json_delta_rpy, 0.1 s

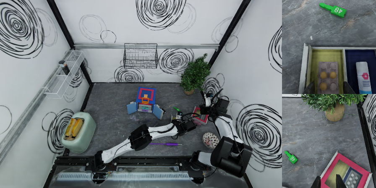R 358 -410 163, 77 1 -64, 1 -100 0, 23. L 282 -231 26, 63 -13 -77, -20 -98 0, 38. Camera -126 52 888, 64 0 -77, 0 -100 1

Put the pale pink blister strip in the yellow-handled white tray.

{"right": {"grip": 0.23}, "left": {"position": {"x": -0.4, "y": 1.3, "z": 6.5}, "rotation": {"roll": 0.3, "pitch": -0.1, "yaw": 0.0}}}
